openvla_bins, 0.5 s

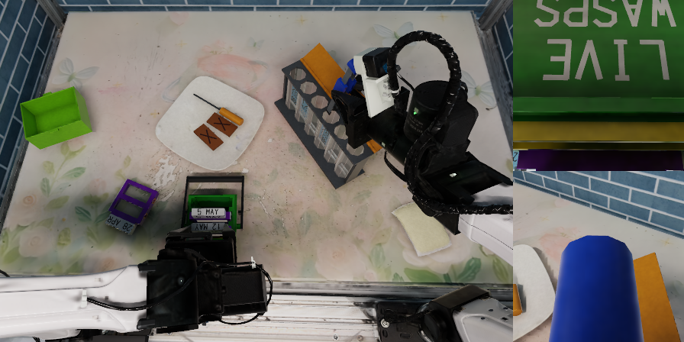R 150 -133 582, -47 -63 62, 86 -48 15, 25. L -86 108 611, 0 -34 94, -100 3 2, 60. Camera 709, -3 -38 -93

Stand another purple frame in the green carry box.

128 128 128 128 128 128 68 133 128 127 127 114 93 53
